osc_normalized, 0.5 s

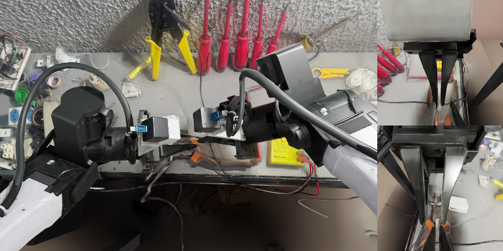R 357 27 123, -15 80 -58, 98 17 -2, 3. L 349 53 137, 15 -94 -30, -99 -17 2, 16. Camera 276 23 609, 21 7 -98, 8 -100 -5

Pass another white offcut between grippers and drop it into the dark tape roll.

[0.000, 0.000, 0.000, 0.000, 0.000, 0.000, 1.00, 0.002, 0.000, 0.002, -0.003, -0.003, -0.003, 0.95]
